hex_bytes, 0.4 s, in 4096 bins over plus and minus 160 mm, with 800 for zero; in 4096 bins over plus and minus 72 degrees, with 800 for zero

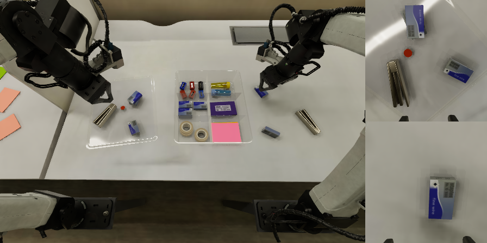R 308 477 362, -8 99 8, 89 4 46, 58. L -225 382 258, 13 98 15, 79 -1 -61, 33. Camera 548, -1 91 42, 100 1 0

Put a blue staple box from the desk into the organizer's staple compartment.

7F77F67FC8057F87FD60F800800800800800800A8B
